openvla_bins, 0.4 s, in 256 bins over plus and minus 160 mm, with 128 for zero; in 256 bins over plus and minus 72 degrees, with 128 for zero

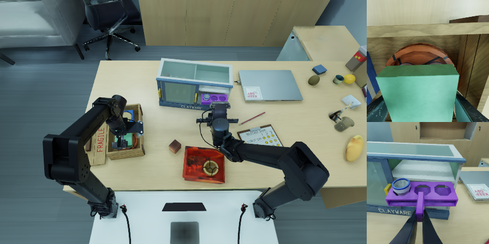R 141 -60 869, 1 -73 68, 100 2 0, 8. L -269 77 887, -3 53 85, 15 84 -52, 76. Camera 866, 2 -52 -85

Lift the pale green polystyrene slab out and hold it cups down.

111 165 140 128 95 72 0 128 129 127 127 128 128 181
